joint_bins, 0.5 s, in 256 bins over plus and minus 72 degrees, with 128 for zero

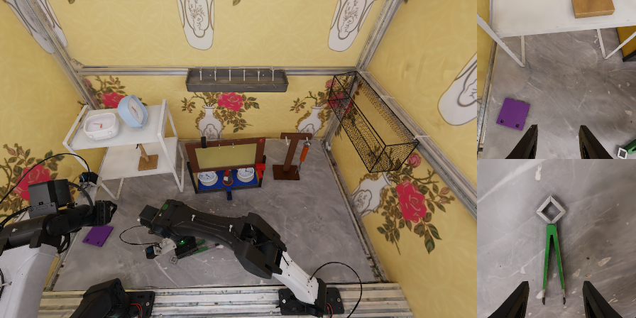R joints 68 131 116 -76 0 -46, 163 103 68, 1 -3 -100, 91 41 0, 54. L joints 15 51 57 -58 9 11, 236 345 215, 62 0 -78, 2 -100 1, 44. Camera -63 -63 801, 65 -2 -76, -2 -100 1

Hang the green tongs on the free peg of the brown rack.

128 133 113 142 127 128 151 128 128 128 128 128 128 122
